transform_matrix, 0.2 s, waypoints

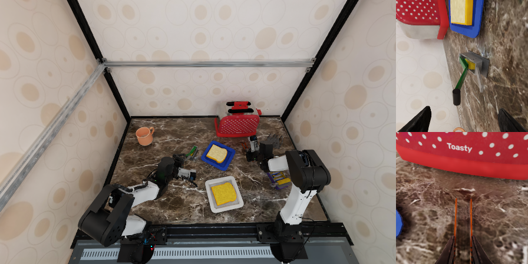R 443 -250 26, 77 22 -59, 27 -96 -1, 20. L 328 144 98, 79 -39 -47, -42 22 -88, 77. Camera -121 66 879, 64 -1 -77, -1 -100 0
right matrix: 0.572 0.270 0.774 0.443 0.154 -0.963 0.222 -0.250 0.806 -0.008 -0.593 0.026; gripper: 0.020
left matrix: -0.449 -0.417 0.790 0.328 -0.893 0.215 -0.395 0.144 -0.005 -0.883 -0.470 0.098; gripper: 0.077

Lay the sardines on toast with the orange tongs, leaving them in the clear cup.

right matrix: 0.666 0.157 0.729 0.424 0.073 -0.987 0.145 -0.262 0.743 -0.044 -0.668 0.052; gripper: 0.018
left matrix: -0.450 -0.416 0.790 0.328 -0.893 0.215 -0.396 0.144 -0.006 -0.884 -0.468 0.098; gripper: 0.078
